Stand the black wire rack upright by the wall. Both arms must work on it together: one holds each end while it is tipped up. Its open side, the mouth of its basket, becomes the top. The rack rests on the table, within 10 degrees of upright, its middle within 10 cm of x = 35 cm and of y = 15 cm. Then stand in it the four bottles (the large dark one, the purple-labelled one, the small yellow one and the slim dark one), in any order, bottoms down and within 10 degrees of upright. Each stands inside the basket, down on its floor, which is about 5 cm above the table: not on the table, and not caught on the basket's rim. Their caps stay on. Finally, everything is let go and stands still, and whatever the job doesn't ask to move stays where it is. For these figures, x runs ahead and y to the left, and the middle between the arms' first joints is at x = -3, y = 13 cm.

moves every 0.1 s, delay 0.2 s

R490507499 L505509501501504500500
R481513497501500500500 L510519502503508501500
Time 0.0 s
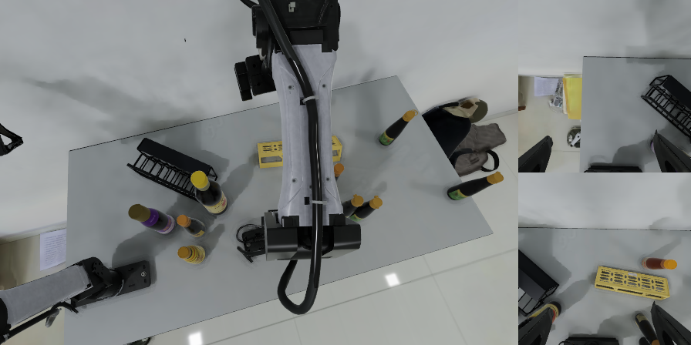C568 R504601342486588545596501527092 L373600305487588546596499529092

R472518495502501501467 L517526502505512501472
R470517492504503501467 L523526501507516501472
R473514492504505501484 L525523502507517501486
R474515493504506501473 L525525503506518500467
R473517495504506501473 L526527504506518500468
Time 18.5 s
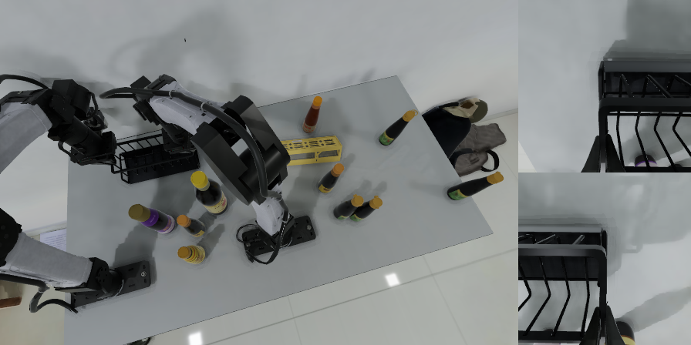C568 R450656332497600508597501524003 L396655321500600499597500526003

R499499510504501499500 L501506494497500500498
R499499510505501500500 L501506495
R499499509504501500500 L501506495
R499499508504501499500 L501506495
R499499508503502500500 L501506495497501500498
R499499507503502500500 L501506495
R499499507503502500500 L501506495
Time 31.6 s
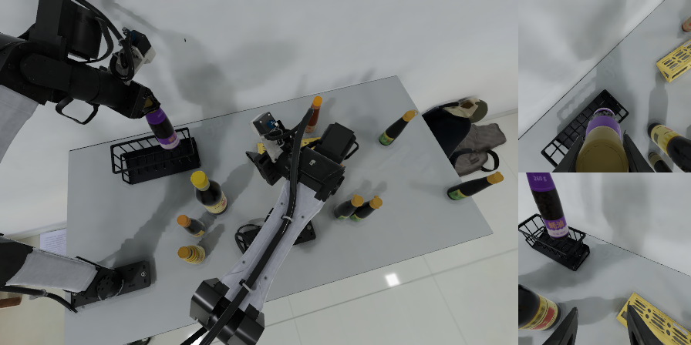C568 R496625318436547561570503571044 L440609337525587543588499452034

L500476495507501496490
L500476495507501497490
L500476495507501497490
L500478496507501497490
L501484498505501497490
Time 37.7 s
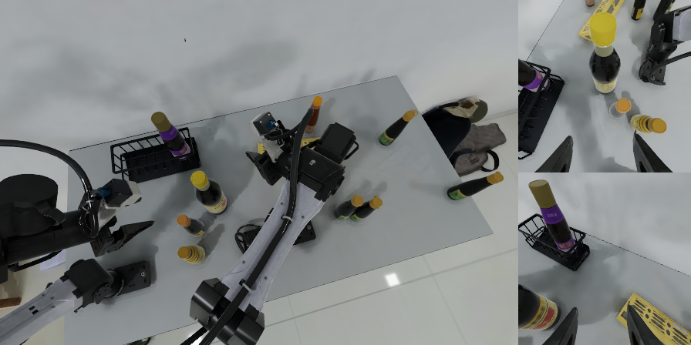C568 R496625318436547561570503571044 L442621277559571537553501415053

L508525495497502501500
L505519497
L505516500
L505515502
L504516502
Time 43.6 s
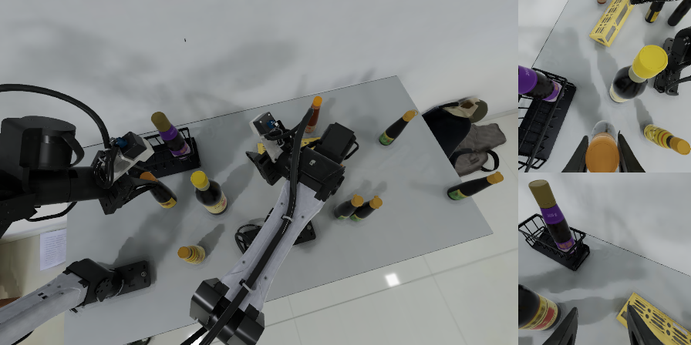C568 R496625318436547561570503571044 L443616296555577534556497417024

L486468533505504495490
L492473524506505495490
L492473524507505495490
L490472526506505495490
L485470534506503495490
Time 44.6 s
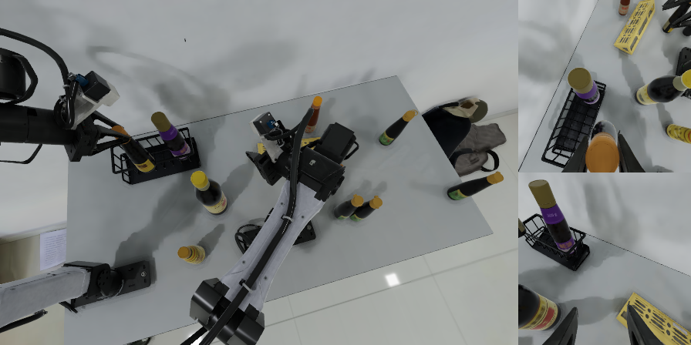C568 R496625318436547561570503571044 L430606317555576534556497418024

L494488535505502496490
L498489525506503495490
L501495518505502495490
L504496516506502495490
L505499514505502495490
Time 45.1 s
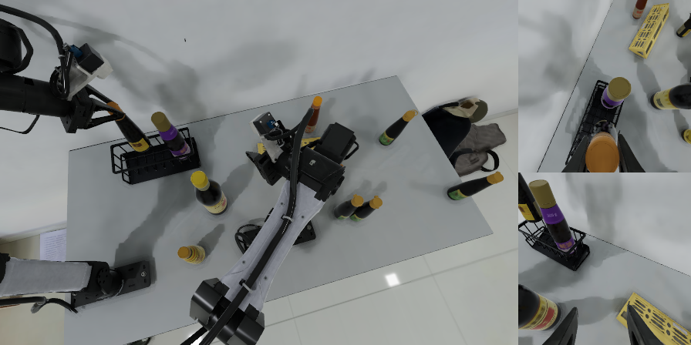C568 R496625318436547561570503571044 L425606330554576535557496418024

L505502509502502496490
L504506504500502496490
L504507502500502496490
L503507501501501496490
L503506500501501496490
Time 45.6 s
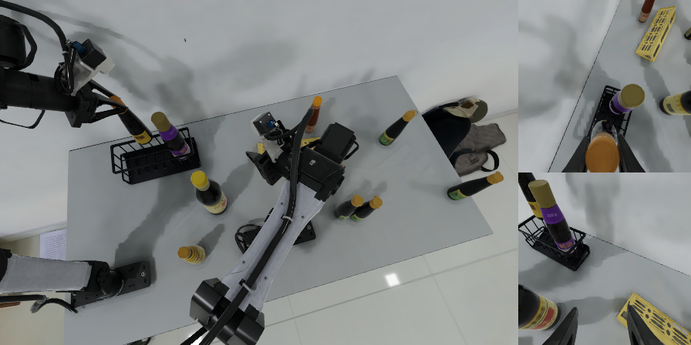C568 R496625318436547561570503571044 L425607334555575538557500418024

L503505498501501496490
L503502498502501496490
L503497497503501496490
L502492497503501496490
L502489497503501496490
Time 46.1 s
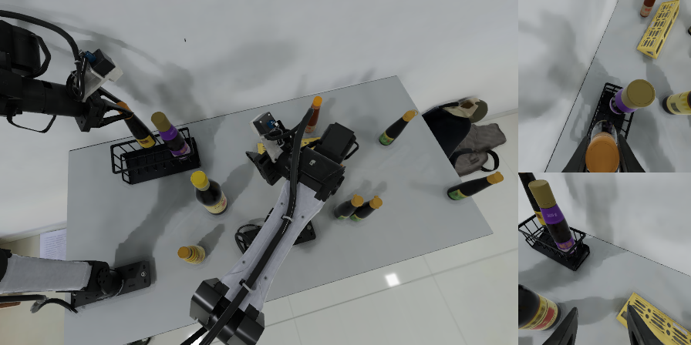C568 R496625318436547561570503571044 L425613335555575536557498418024

L503488497504501496490
L503488497504502496490
L503488497504501496490
L503489497503502496490
L503491497502501497490
L502496499
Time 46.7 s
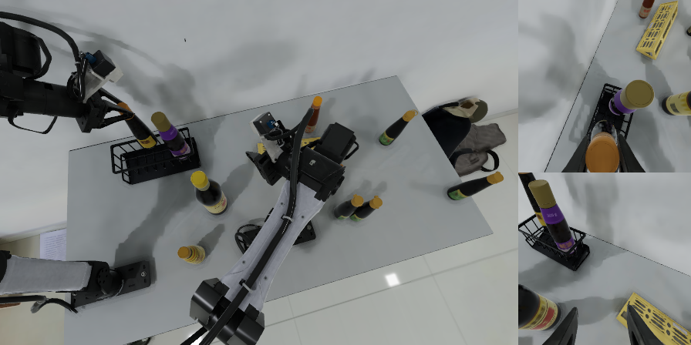C568 R496625318436547561570503571044 L425612334556574537557498418024

hold
hold
hold
hold
hold
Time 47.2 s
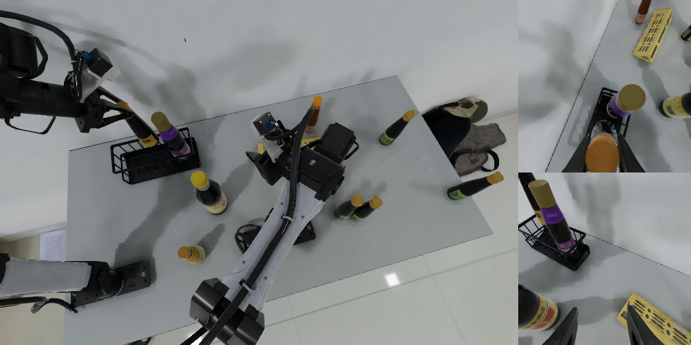C568 R496625318436547561570503571044 L426611334558572537556498417024

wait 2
L496505499
L494510498
L494516496
L497519496
L500522498
L501523499
L504523502
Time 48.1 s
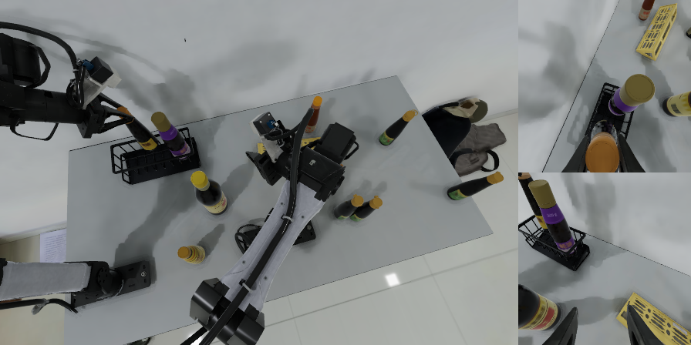C568 R496625318436547561570503571044 L424616333557572538557498418024

L506522504
L507519505
L507520504
L507520502
L507520501497502500490
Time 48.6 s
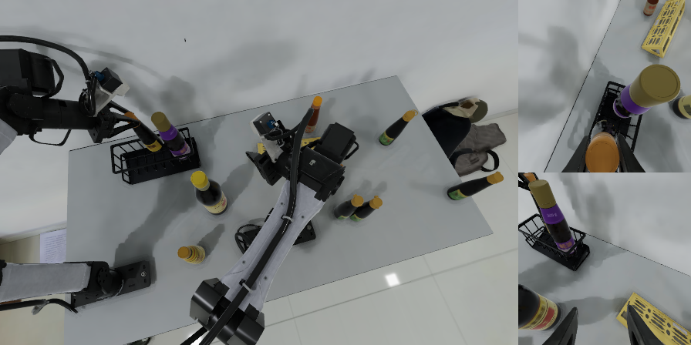C568 R496625318436547561570503571044 L424623335557571541557501418024

L506517500497502500490
L506515500497502500490
L506513500497502500514
L506511500497502500514
L506510500497502501512
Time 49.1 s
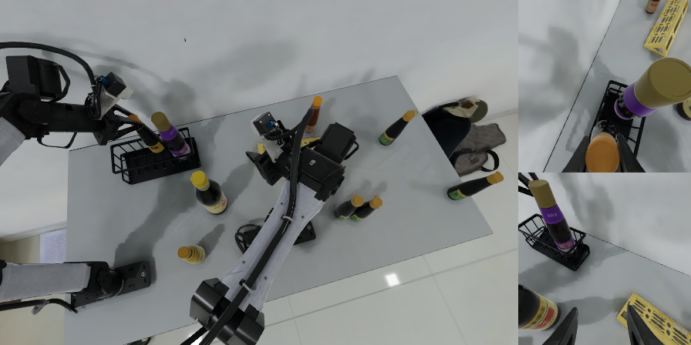C568 R496625318436547561570503571044 L425626336557571541558500418025

L505512499496501501500
L505512499496501501500
L503512500496501501500
L495501496496500501500
L488488493497500501500
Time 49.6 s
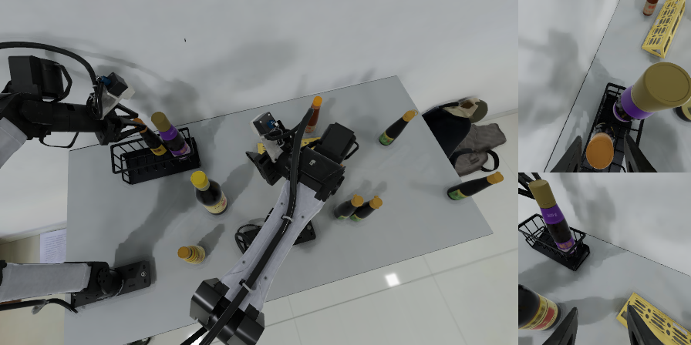C568 R496625318436547561570503571044 L426626336559570540556500417037

L483471492501500501507
L481459495506500501507
L484459487507501501510
L489461477508502501507
L496467468509503500508
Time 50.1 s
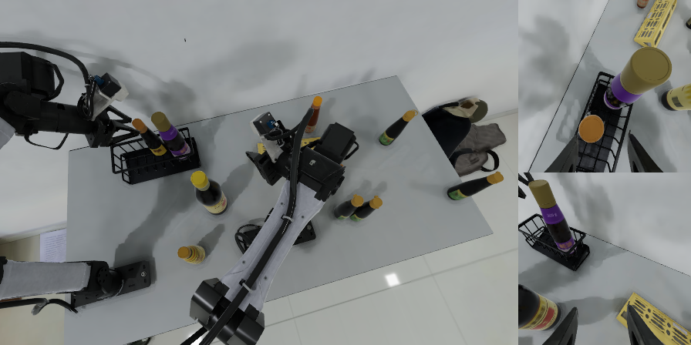C568 R496625318436547561570503571044 L423624331558574533557492418045

L500472464509503500505
L502483462506503500500
L504494460503503500500
L506500459502503500500
L508501457501503500500
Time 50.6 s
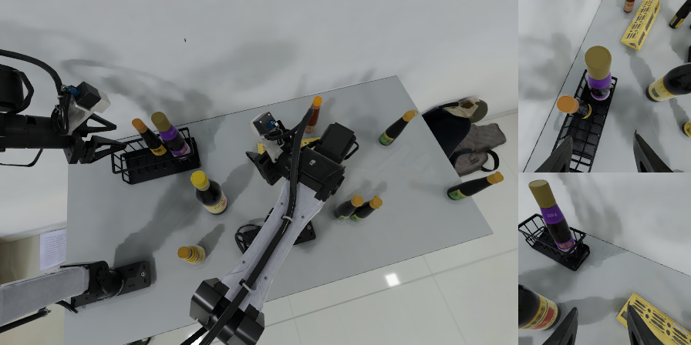C568 R496625318436547561570503571044 L423615317559573536554497416054

L511501456502503500500
L512503456502503500500
L512505456501502500500
L511507457500501500500
L510509457499501501500
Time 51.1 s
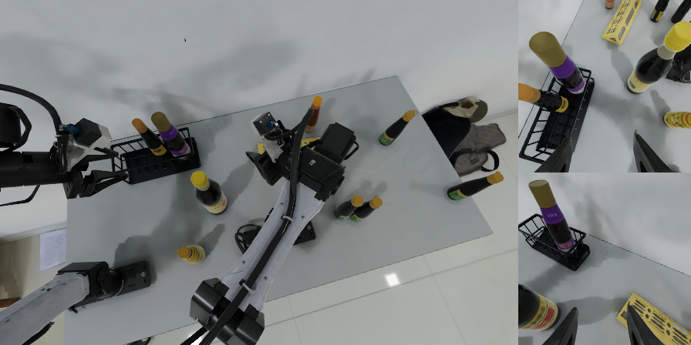C568 R496625318436547561570503571044 L427616300561572535550499413054

L509510458
L509511460498499501500
L508513460498498501500
L508514462498498502500
L508514465498497502500
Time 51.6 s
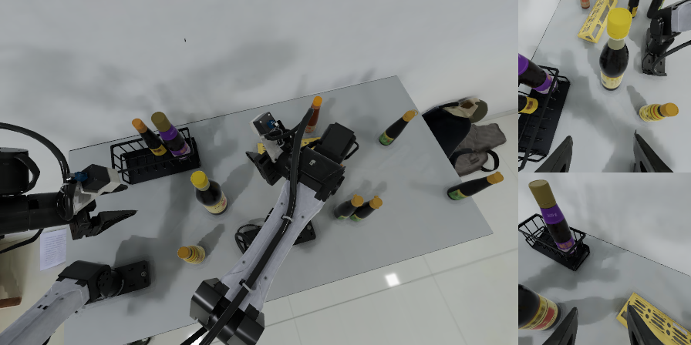C568 R496625318436547561570503571044 L434619282564570531544500410054

L507515467498495502500
L501513481497492502500
L498512488498488502500
L501513489499489502500
L505517484500490502500
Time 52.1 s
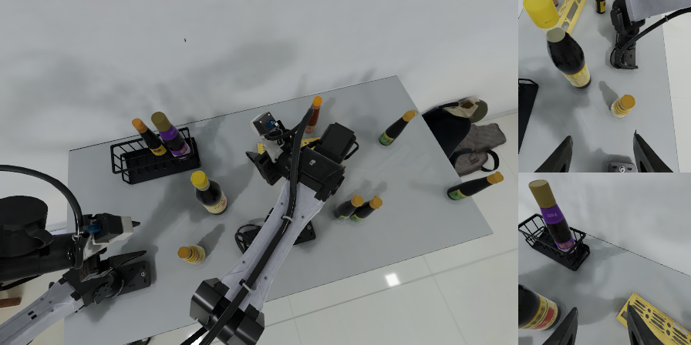C568 R496625318436547561570503571044 L440623265567570525535499406054

L505519488500487501500
L500514502501484501500
L501513511502482499500
L504512512503486498500
L506515506503490499500
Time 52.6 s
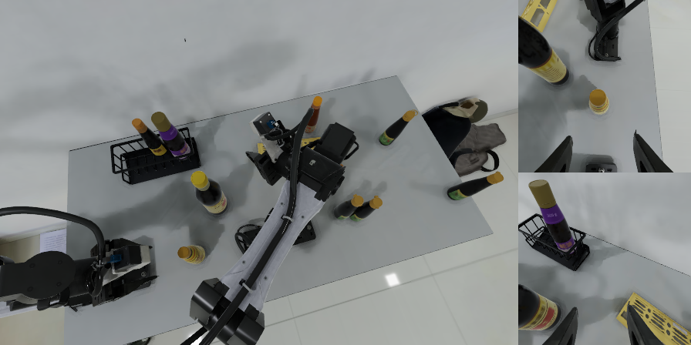C568 R496625318436547561570503571044 L445630254565573520533497405054

L503511507503492500500
L503509510503492500500
L503509512503493500500
L502510510503495501500
L501510510503496501500
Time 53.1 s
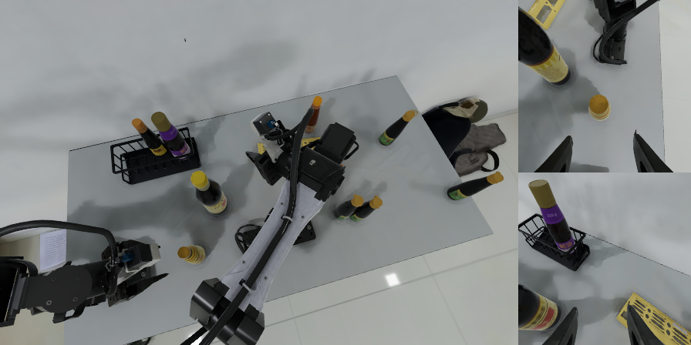C568 R496625318436547561570503571044 L448634254565572525538497408054

L502509510503496501500
L502509510503496501500
L502509509503497502500
L500507509502497502500
L498504508502497502500
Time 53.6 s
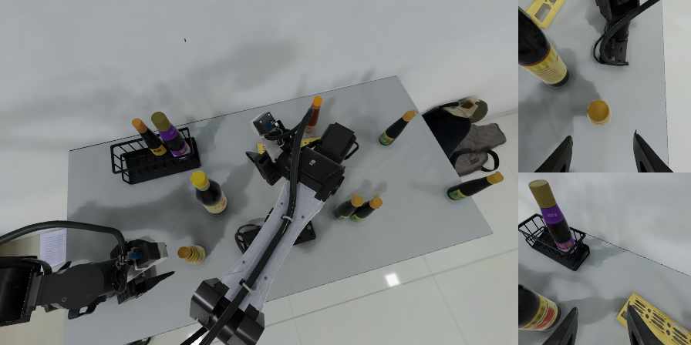C568 R496625318436547561570503571044 L450638255565571526540497408054

L498502506502498501500
L499502505503498501500
L499502506503498501500
L498502506
L498501505
L499500505
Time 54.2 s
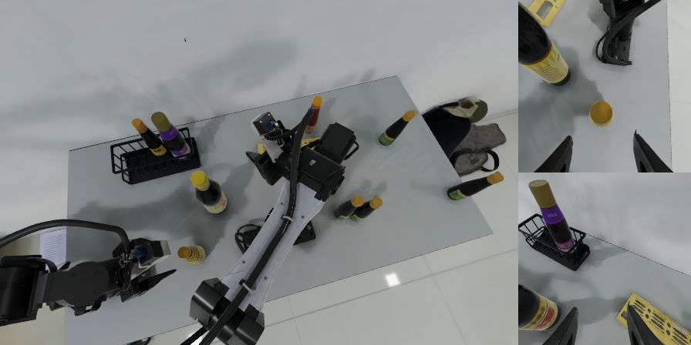C568 R496625318436547561570503571044 L450639256564572527541497409054

L499500504
L499501503
hold
hold
hold
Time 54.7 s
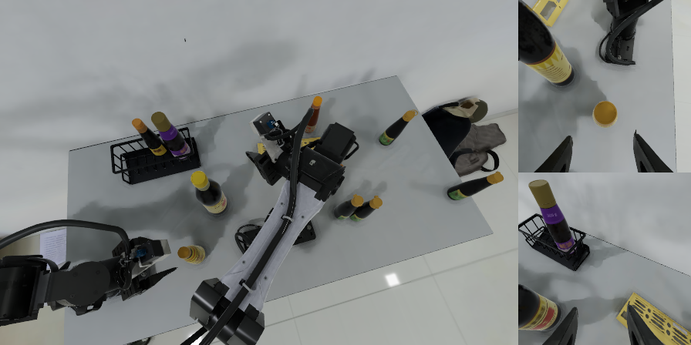C568 R496625318436547561570503571044 L450639257563572529542500409054

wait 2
L507505502
L515512504
L515518504
L512521502498502503500
L510517501498502501500
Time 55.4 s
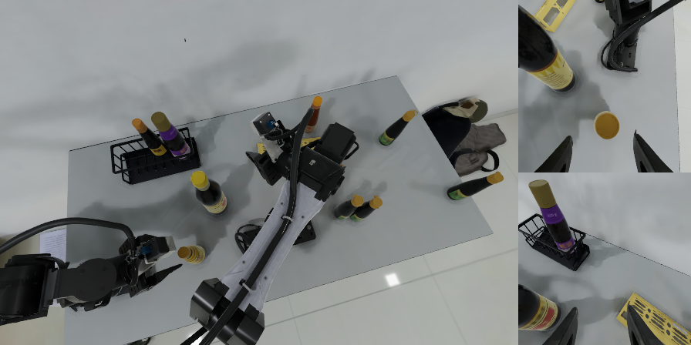C568 R496625318436547561570503571044 L453641259564570531544500410054

L510514500498503501500
L506509497498503501494
L503505496498503501494
L501502495498503500500
L501501495498502500500
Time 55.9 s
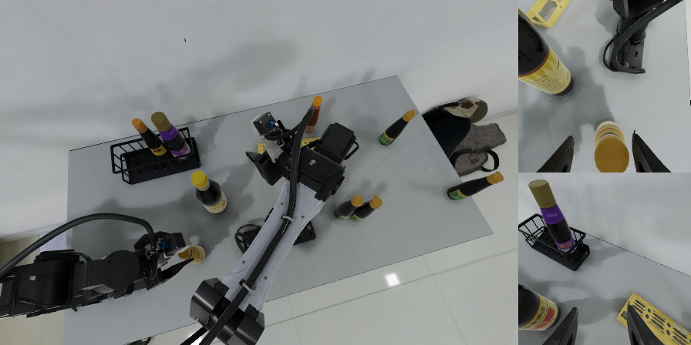C568 R496625318436547561570503571044 L457646261563571532544501410050

L501501495498502500500
L501501495
L501501496498502500492
L501501497498501500492
L500501498
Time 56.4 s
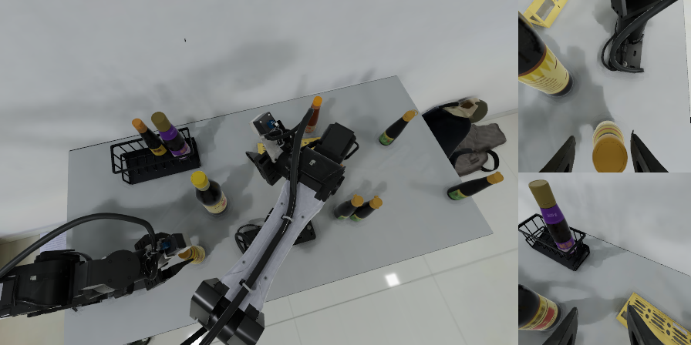C568 R496625318436547561570503571044 L457647261563571531543501410047

hold
hold
hold
L500500500500500500460
L500500500500500500460
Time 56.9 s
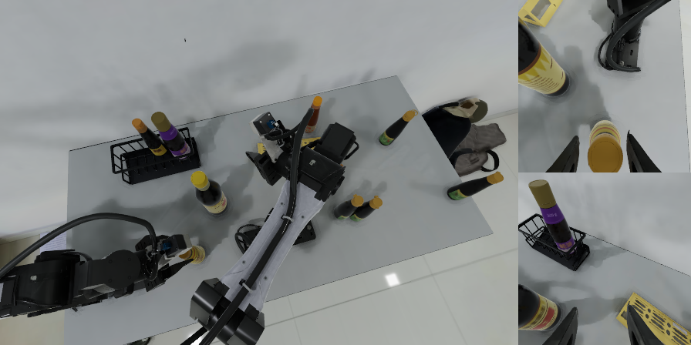C568 R496625318436547561570503571044 L457647260563572529542499409041

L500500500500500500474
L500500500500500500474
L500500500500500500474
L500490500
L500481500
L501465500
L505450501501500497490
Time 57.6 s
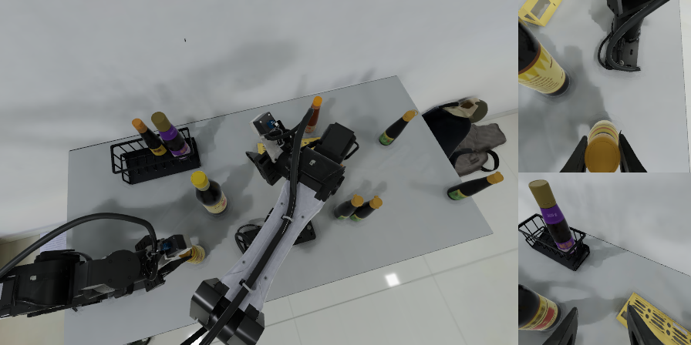C568 R496625318436547561570503571044 L457647260562573529542500409026

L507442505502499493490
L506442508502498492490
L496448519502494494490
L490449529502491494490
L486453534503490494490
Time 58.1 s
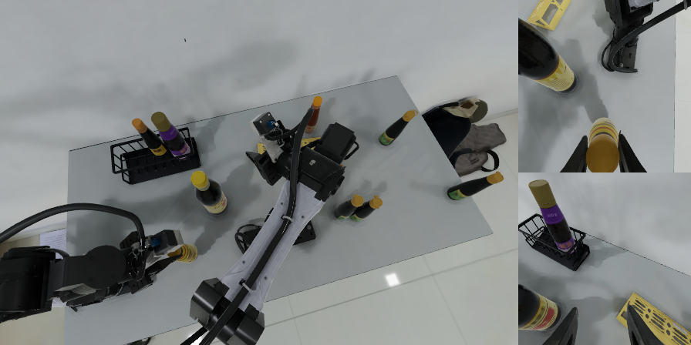C568 R496625318436547561570503571044 L455634261559575529544500410026

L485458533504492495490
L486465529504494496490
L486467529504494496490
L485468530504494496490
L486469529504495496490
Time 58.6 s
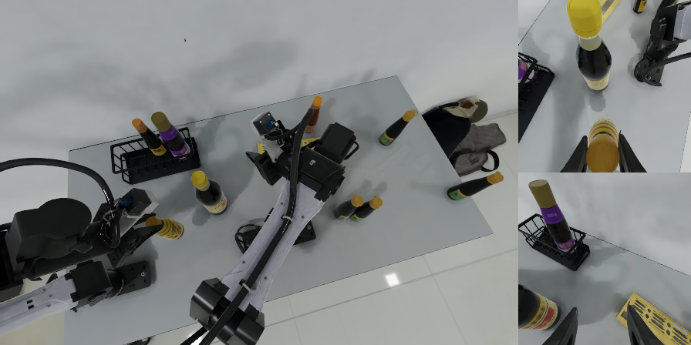C568 R496625318436547561570503571044 L446623275553575540561499421026

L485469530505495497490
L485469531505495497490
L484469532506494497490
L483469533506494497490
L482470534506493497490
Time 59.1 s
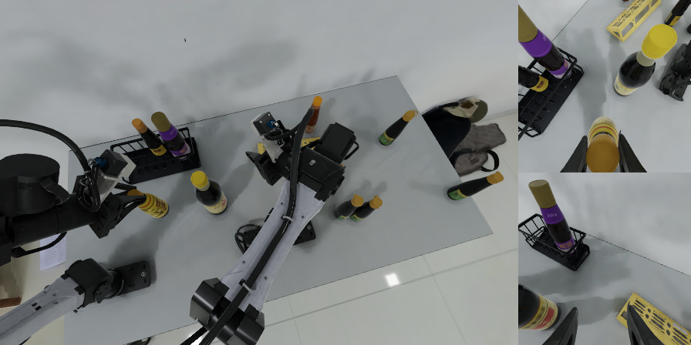C568 R496625318436547561570503571044 L437618288545575547574498433026

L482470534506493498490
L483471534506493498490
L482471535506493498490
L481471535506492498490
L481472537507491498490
